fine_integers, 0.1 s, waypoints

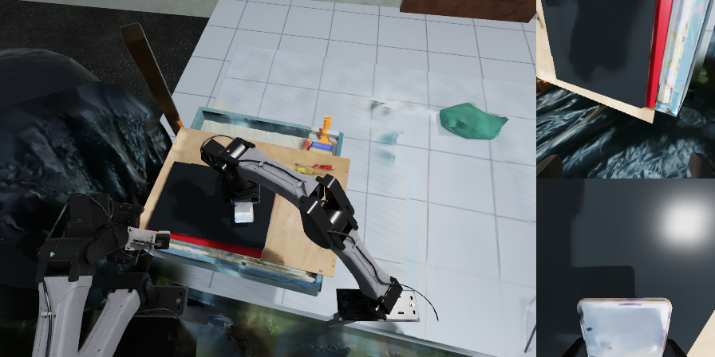R 276 59 80, 2 1 -100, 3 -100 -1, 54. L 150 305 180, 49 -7 -87, -86 12 -50, 92. Camera -100 -36 914, 47 2 -88, 2 -100 -2
27627,5907,7966,-31353,-515,-267,5443,14983,30545,18041,-18062,20720,-5571,9160

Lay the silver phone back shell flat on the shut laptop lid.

27133,7736,7041,-31570,-616,361,4887,14954,30511,17947,-18141,20693,-5401,9167
